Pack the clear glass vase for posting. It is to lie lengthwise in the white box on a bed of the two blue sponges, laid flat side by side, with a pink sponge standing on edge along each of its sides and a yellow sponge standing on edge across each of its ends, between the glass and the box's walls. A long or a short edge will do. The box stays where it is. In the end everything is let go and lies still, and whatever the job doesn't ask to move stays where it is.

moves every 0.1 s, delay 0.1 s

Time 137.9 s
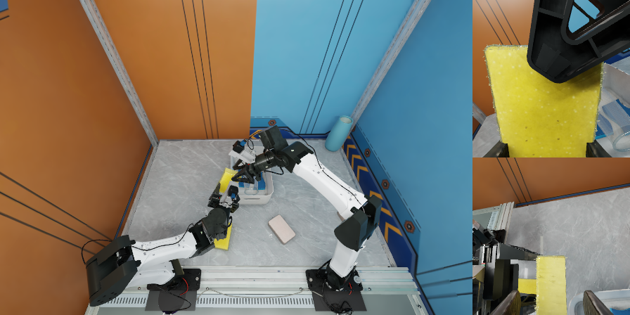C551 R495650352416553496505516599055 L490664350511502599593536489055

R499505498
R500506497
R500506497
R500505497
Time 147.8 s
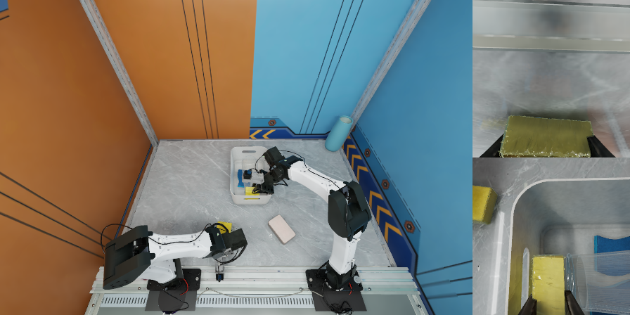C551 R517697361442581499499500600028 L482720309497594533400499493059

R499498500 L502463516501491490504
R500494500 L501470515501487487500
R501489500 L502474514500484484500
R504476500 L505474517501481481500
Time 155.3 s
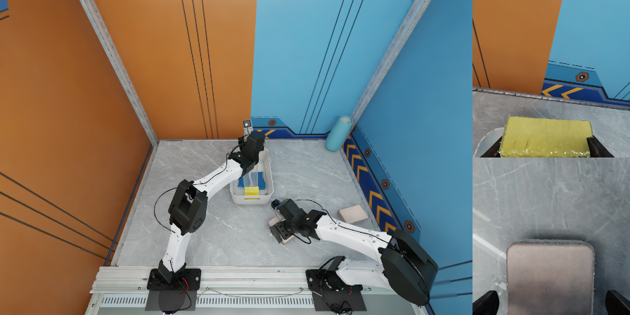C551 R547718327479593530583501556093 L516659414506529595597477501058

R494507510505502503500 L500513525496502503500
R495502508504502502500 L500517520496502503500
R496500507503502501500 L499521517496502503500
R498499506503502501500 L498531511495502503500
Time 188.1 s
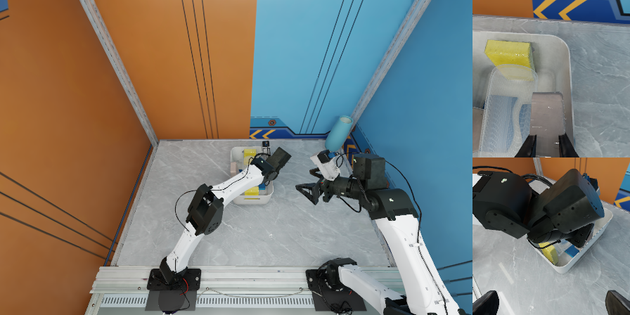C551 R556642341433551553567513573093 L532685390503567574600492503018

L495528499500501505500
L497520500500501504500
L497516499500501504500
L497511499500500503500
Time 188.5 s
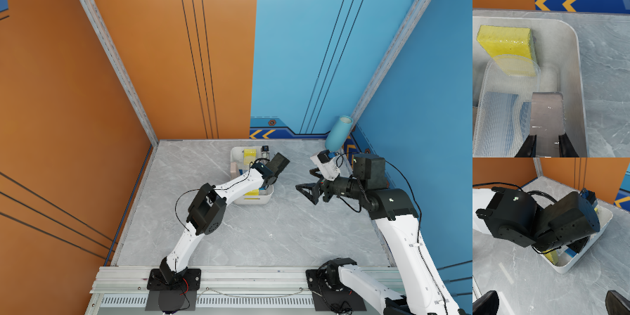C551 R556642341433551553567513573093 L532692391501567574600495503018

L496511498499500504500
L495511497499500504500
L495512497498501504500
L496512497498501504500
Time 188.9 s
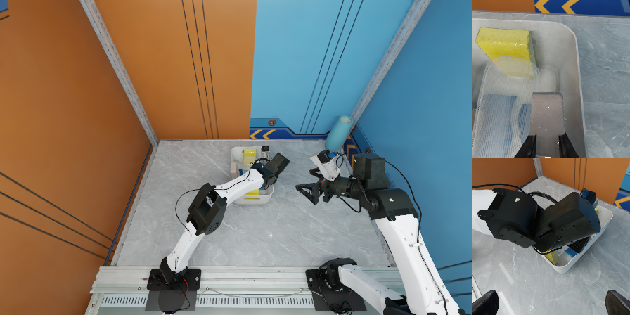C551 R556642341433551553567513573093 L532692391501566575600494503018

L496512496498501504500
L496510497498501504500
L497508497499500503500
L497506498499500502521
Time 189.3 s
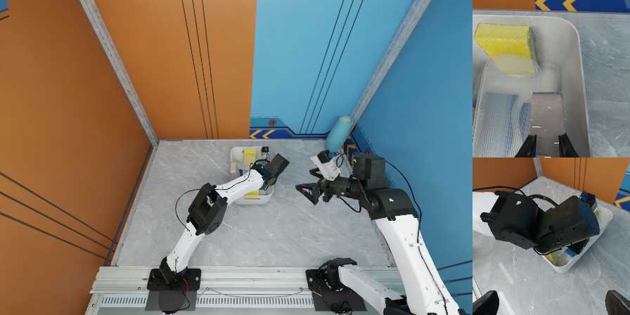C551 R556642341433551553567513573093 L532693391501567574600496503018

L497505498499500502521
L498503499499500501512
hold
L500493499
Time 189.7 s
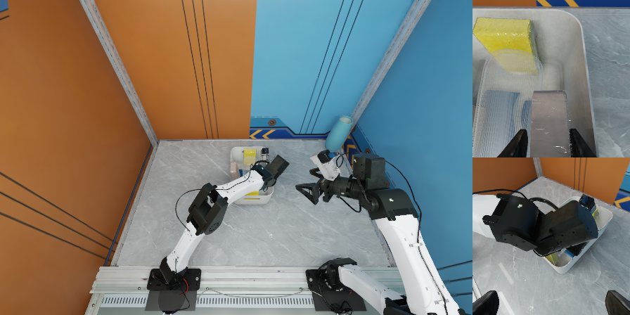C551 R556642341433551553567513573093 L531695390500567574600498503038

L500488498
L499473494
L499457491501501498500
L486445487501504497500
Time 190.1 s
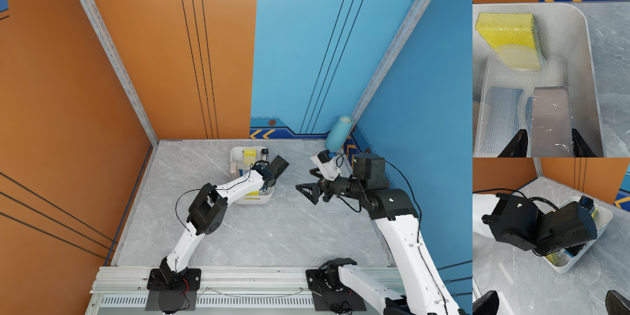C551 R556642341433551553567513573093 L530695389498569572600501503038

L471438483500507497500
L459442482500509496500
L455452485500509495500
L454467490499508496500
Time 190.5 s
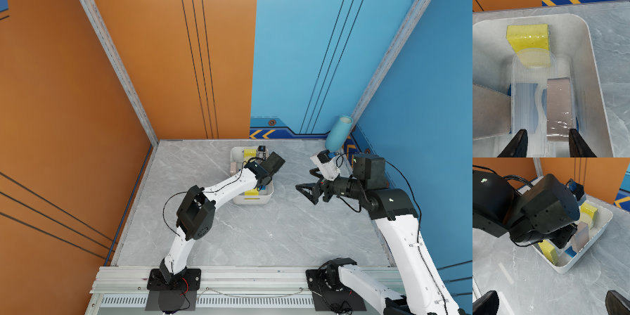C551 R556642341433551553567513573093 L524686383500570571600503497038

L472480495500507496500
L477483495500508495500
L475482493501509494500
L466478491501509494500
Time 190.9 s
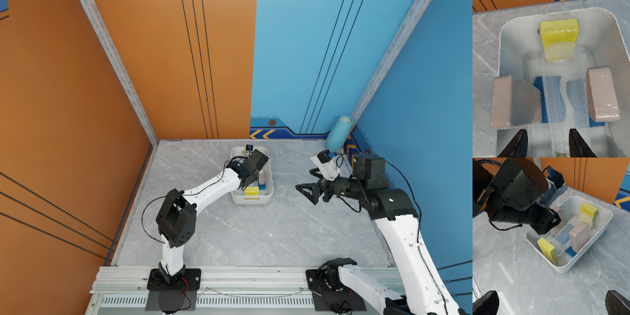C551 R556642341433551553567513573093 L509683380502574568600505491038

L474473496503506493500
L476470497504507493540
L476475495503509493540
L467481490501510495538
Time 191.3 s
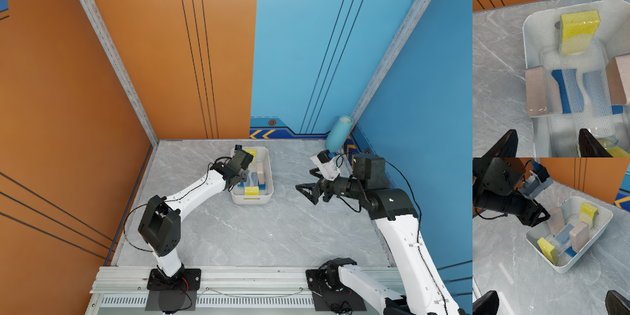C551 R556642341433551553567513573093 L499680378505574567599504488056

L474480494502507494517
L478477495503508494509
L482479494502509495500
L480483492501509495500
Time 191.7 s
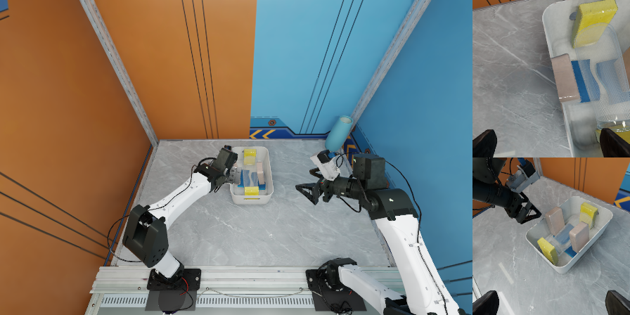C551 R556642341433551553567513573093 L488679375508576564598504483094

L480482494502507495500
L485483493502507495500
L492485494502506496500
L494486494502505496500
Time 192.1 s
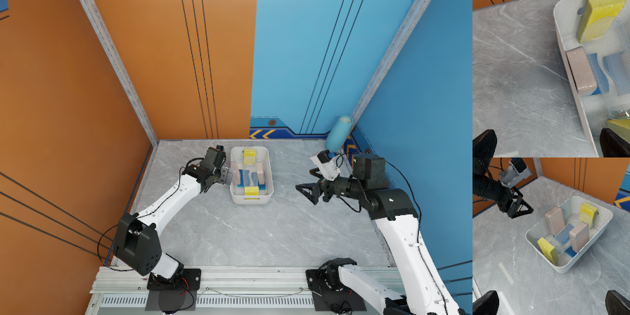C551 R556642341433551553567513573093 L480677374512577563597503478094

L494487495502505496500
L493487495502504496500
L492485496502504495500
L493485495502504495500
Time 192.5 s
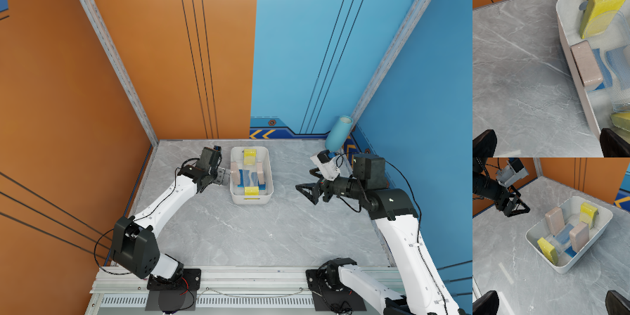C551 R556642341433551553567513573093 L477677373513578562597504475094

L493485495502503495500
L496486495502503496500
L500487496503503496500
L502488497503503495500
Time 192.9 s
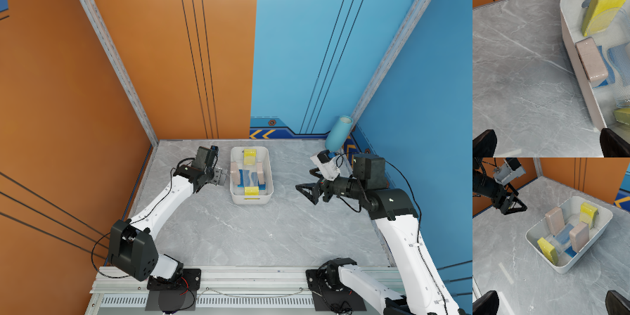C551 R556642341433551553567513573093 L474677372514578561596503474094

L502487498503502495500
L502486499504501495500
L501485499504501495500
L501486500504501496500
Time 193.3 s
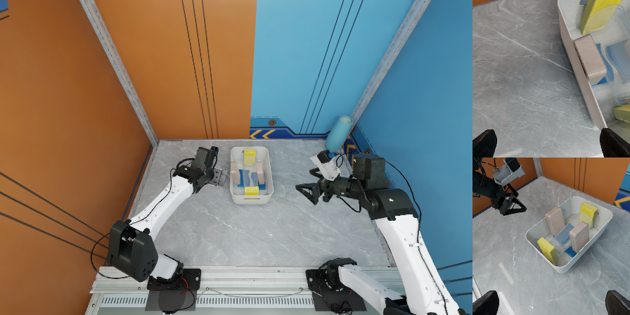C551 R556642341433551553567513573093 L474676371515578561596503473094

L501491501503501497500
L502496502
L502499502
L501500502
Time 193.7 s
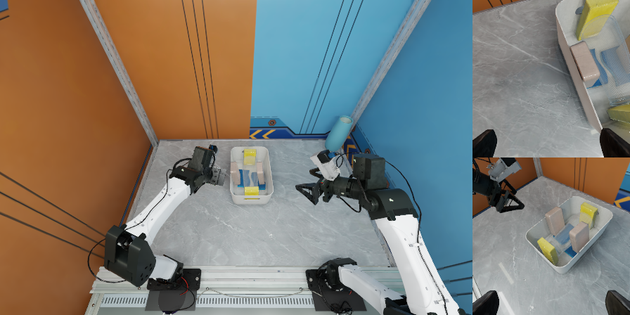C551 R556642341433551553567513573093 L474673371518576562596501472094

L501500502
hold
hold
hold
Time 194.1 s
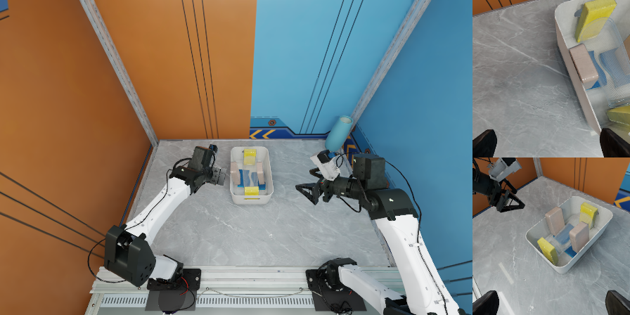C551 R556642341433551553567513573093 L475673371518575563596500472094

hold
hold
hold
hold
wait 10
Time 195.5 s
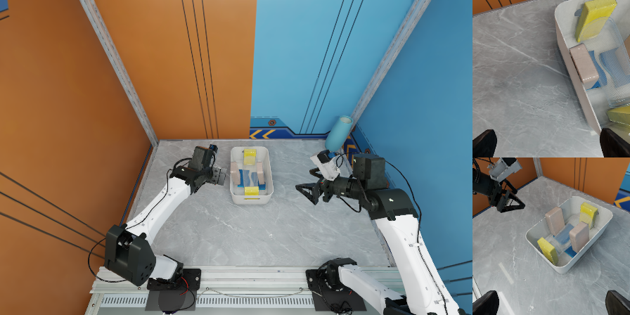C551 R556642341433551553567513573093 L475673371518576563596500472094

hold
hold
hold
hold
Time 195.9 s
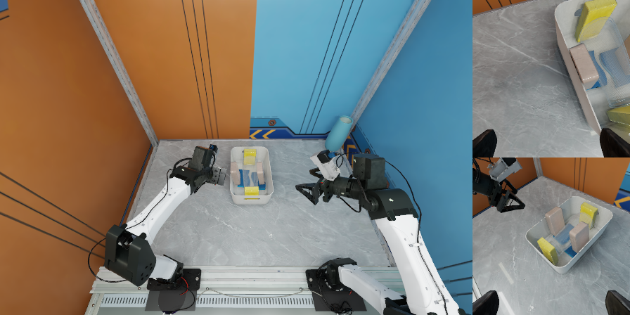C551 R556642341433551553567513573093 L475673371518576563596500472094

hold
hold
hold
hold
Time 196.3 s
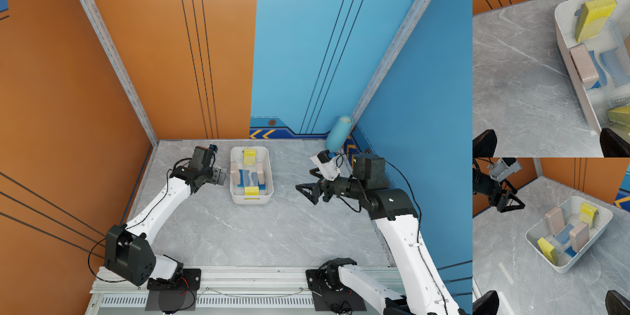C551 R556642341433551553567513573093 L475673371518576563596500472094

done
